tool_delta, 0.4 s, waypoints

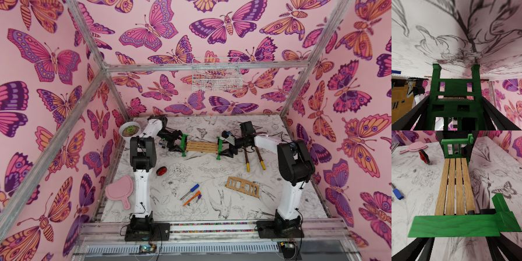R 136 801 530, -82 56 10, 14 3 99, 80. L -90 818 562, 73 67 -11, 14 1 99, 80. Camera 887, -1 77 64, 100 2 0

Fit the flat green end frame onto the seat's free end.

R500500500500500500459 L496500504500500499459
